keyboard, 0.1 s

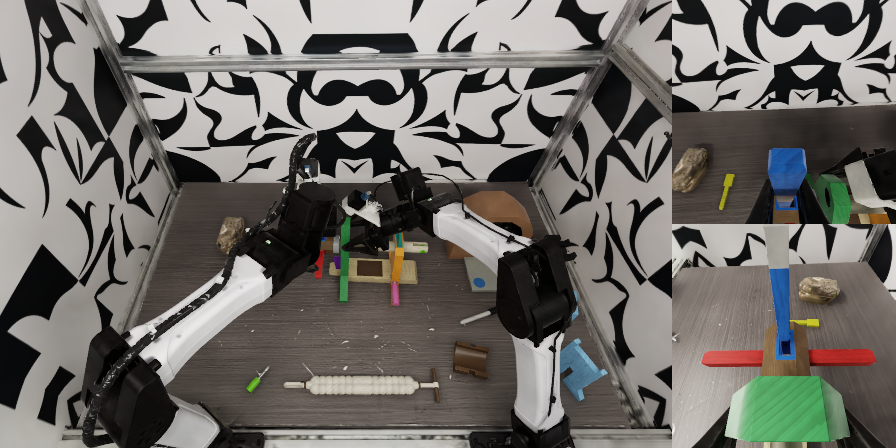R 26 710 543, -86 50 4, 5 0 100, 64. L -47 576 528, 5 39 92, 100 0 -5, 15. Camera 882, 0 78 63, 100 0 0

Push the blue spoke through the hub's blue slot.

R> x14 L> f2 x15
